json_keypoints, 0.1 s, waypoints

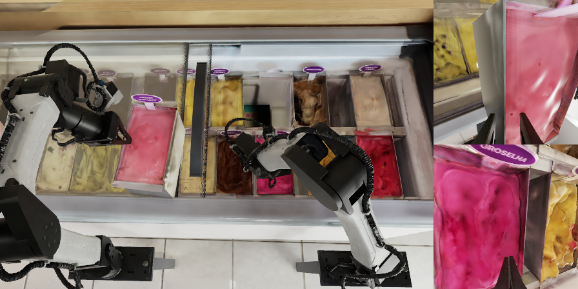R 294 -139 -74, 29 -38 -88, 3 -92 40, 0. L 278 271 177, 0 -43 -90, -9 -90 43, 27. Camera 1 3 891, 35 5 -94, 2 -100 -5
{"right": {"points": [258.8, -93.7, 31.7, 293.5, -129.6, -77.9, 294.2, -147.9, -69.8]}, "left": {"points": [277.9, 322.7, 284.8, 275.7, 249.5, 186.9, 279.8, 291.6, 166.5]}}

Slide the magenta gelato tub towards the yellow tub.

{"right": {"points": [261.0, -95.6, 37.5, 301.6, -136.6, -68.2, 301.8, -154.5, -59.3]}, "left": {"points": [277.0, 322.8, 284.3, 275.4, 249.1, 186.7, 279.4, 291.9, 166.0]}}
